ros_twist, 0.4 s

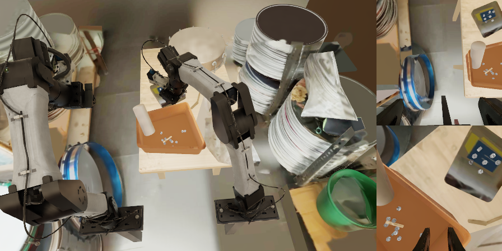R 412 10 125, 23 24 -94, 80 -59 5, 23. L 277 274 306, 47 -1 -88, 0 -100 2, 92. Camera -174 -29 833, 54 -3 -84, -7 -100 -1

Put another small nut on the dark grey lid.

right_twist: {linear: {x: -0.226, y: -0.039, z: -0.078}, angular: {x: -0.32, y: 0.21, z: 0.76}}
right_gripper: {position: 0.024}
left_twist: {linear: {x: 0.000, y: 0.000, z: 0.000}, angular: {x: 0.00, y: 0.00, z: 0.00}}
left_gripper: {position: 0.092}
